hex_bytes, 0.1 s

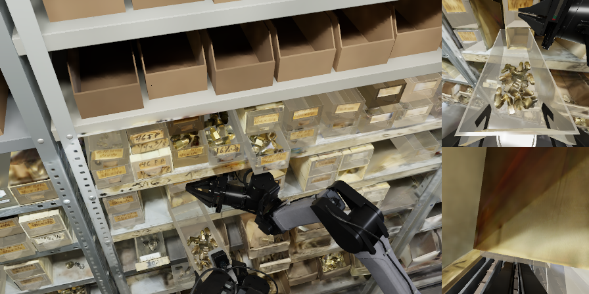R -76 879 661, -98 -13 14, -12 99 7, 5. L -17 981 488, -40 31 86, 91 -1 42, 83. Camera 979, 0 74 67, 100 0 0

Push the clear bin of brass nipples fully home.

800800800800800800FA08048047F88008008001EF
